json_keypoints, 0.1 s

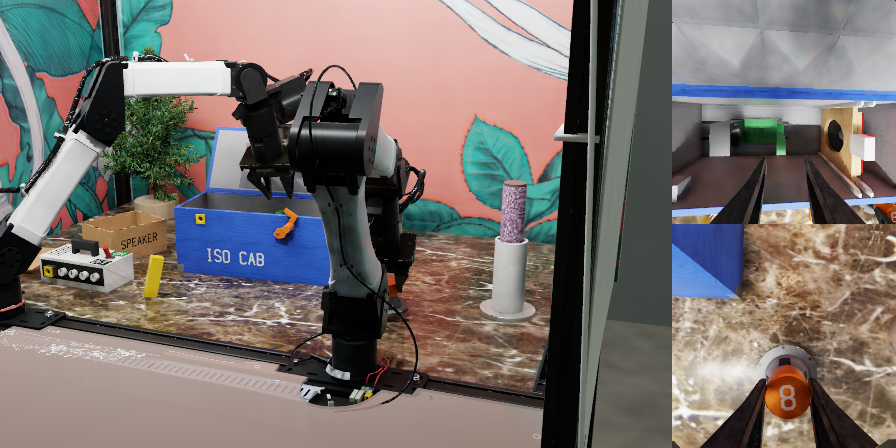R 240 -276 54, 43 5 -90, 13 -99 1, 42. L 385 -21 155, 42 -3 -91, 9 -99 7, 40. Camera -973 -642 518, 90 34 -27, 35 -94 0
{"right": {"points": [187.9, -281.9, 162.4, 235.6, -245.2, 54.1, 243.5, -306.8, 54.5]}, "left": {"points": [334.3, -17.4, 263.5, 387.4, -50.4, 156.8, 381.9, 9.0, 152.4]}}

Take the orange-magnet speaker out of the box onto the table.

{"right": {"points": [183.3, -284.0, 147.9, 231.8, -269.0, 38.7, 234.0, -288.9, 38.8]}, "left": {"points": [331.7, -16.6, 256.9, 383.2, -43.1, 147.6, 378.7, 16.7, 147.4]}}
